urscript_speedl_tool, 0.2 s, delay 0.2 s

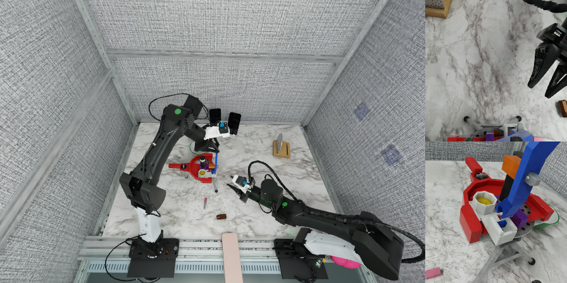R 99 712 333, -79 26 56, 50 -27 82, 30. L 30 572 417, 69 73 -1, -4 3 -100, 26. Camera 882, 2 79 62, 100 -2 0

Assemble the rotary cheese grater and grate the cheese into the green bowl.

speedl(in_tool([0.002, 0.001, -0.004, -0.02, -0.02, 0.00]), a=5) # right
rq_move(177) # right
speedl(in_tool([0.000, -0.007, 0.005, -0.01, 0.00, -0.02]), a=5) # left
rq_move(255) # left
